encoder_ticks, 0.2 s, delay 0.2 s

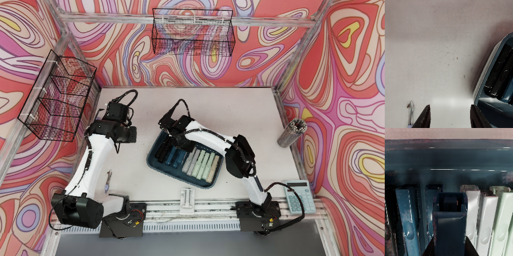R joints 54 126 111 -74 8 76, 276 25 87, 13 -8 -99, -39 -92 3, 25. L joints -9 72 72 -66 -5 -8, 277 275 203, 40 1 -91, 0 -100 0, 44. Camera -156 26 980, 52 -3 -85, -2 -100 3
2659,3476,3313,1201,2145,2916,25,1942,2867,2863,1300,1996,1957,44

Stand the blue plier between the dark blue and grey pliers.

2660,3474,3301,1219,2153,2916,9,1942,2867,2863,1300,1996,1957,45
